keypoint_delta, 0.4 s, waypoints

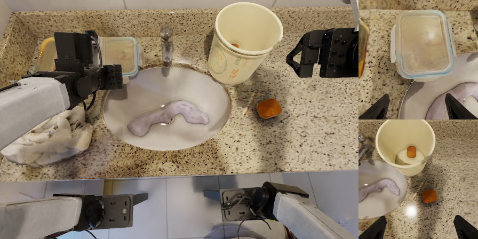R 259 264 224, -2 82 58, 100 -1 4, 90. L -217 482 331, -3 77 64, 100 0 5, 78. Camera 564, 2 94 35, 100 -2 0

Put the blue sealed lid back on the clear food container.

R500500500495500500504500500 L532567479490466538480465524
